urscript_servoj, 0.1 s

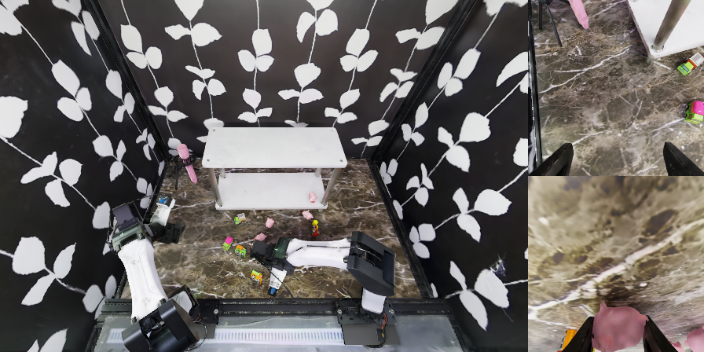R joints 68 107 66 -48 17 -92, 165 -21 25, 27 -10 -96, 35 94 0, 42. L joints 35 60 51 -53 29 43, 246 378 180, 62 -15 -77, -25 -97 -1, 80. Camera -110 60 906, 63 -1 -78, 0 -100 1
servoj([1.1874, 1.8682, 1.1459, -0.8374, 0.2981, -1.6065]) # right
rq_move(137) # right
servoj([0.6025, 1.0410, 0.8923, -0.9172, 0.4983, 0.7427]) # left
rq_move(32) # left

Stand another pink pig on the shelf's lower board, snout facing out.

servoj([1.1272, 1.8846, 1.3253, -1.0829, 0.0829, -1.5129]) # right
rq_move(142) # right
